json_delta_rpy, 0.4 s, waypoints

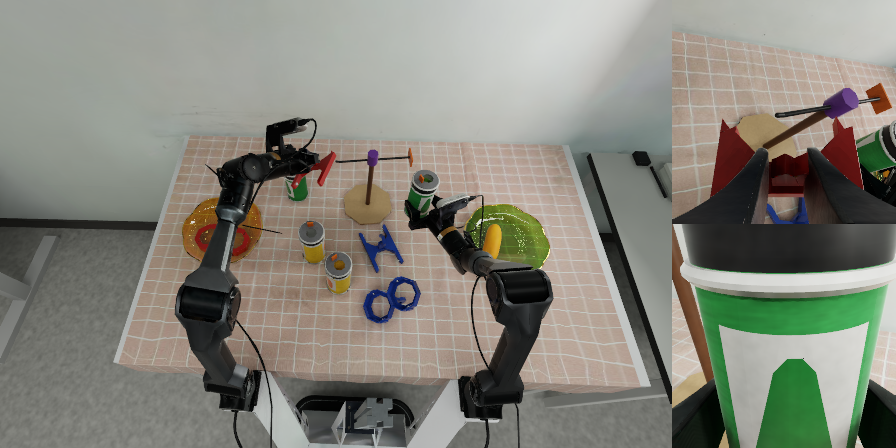R 493 -167 136, 88 43 -19, 43 -90 -5, 67. L 485 132 324, 61 -52 -60, -23 -84 49, 18. Camera -91 41 1034, 49 3 -87, 3 -100 -1

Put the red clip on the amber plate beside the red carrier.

{"right": {"position": {"x": 85.8, "y": -24.0, "z": -52.4}, "rotation": {"roll": -0.8, "pitch": -3.5, "yaw": -8.5}, "grip": 0.25}, "left": {"position": {"x": 15.3, "y": 117.6, "z": -61.1}, "rotation": {"roll": 9.4, "pitch": -1.5, "yaw": 7.8}, "grip": 0.00}}
